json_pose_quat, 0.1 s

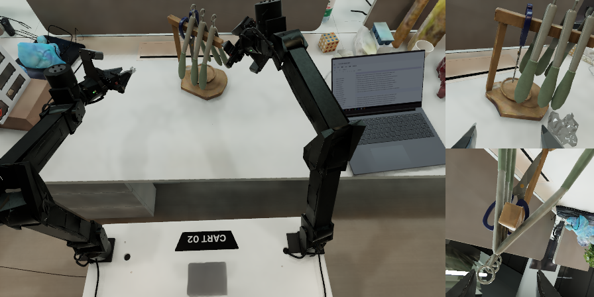R 521 -85 305, 68 54 -50, -73 60 -34, 45. L 464 229 244, 77 -60 -23, -54 -79 29, 46. Camera -138 -47 847, 48 -1 -88, -3 -100 0
{"right": {"position": [0.521, -0.085, 0.305], "rotation": [0.495, -0.443, 0.745, 0.067], "gripper": 0.045}, "left": {"position": [0.464, 0.229, 0.244], "rotation": [0.289, 0.770, -0.143, 0.551], "gripper": 0.046}}

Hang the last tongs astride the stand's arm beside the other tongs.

{"right": {"position": [0.521, -0.085, 0.301], "rotation": [0.489, -0.444, 0.748, 0.068], "gripper": 0.046}, "left": {"rotation": [0.288, 0.769, -0.143, 0.552]}}
